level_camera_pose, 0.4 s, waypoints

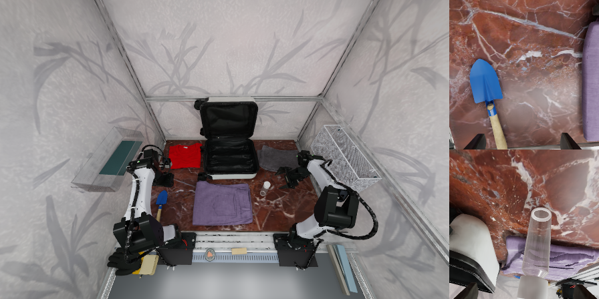R 309 754 391, -54 84 7, 12 15 -98, 75. L -315 703 354, 2 98 18, 100 0 -9, 57. Camera 892, -1 77 64, 100 1 0
R577688348446584507512515402075 L421676338502598518600500491057

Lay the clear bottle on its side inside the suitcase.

R575684343435576499501500400075 L421675338502599517600500491056
